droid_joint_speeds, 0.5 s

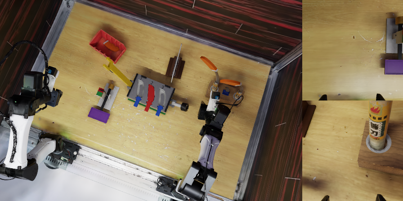R joints -7 94 51 -3 -19 -10, 420 -300 96, 68 24 -69, 23 -97 -11, 48. L joints 10 62 76 -80 5 10, 215 333 263, 41 0 -91, 0 -100 0, 50. Camera 69 -144 1469, 20 7 -98, 33 -94 0

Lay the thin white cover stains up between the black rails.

[0.40, 0.13, 0.43, -0.51, 0.39, 0.26, 0.47, 0.00, 0.00, 0.00, 0.00, 0.00, 0.00, 0.47]
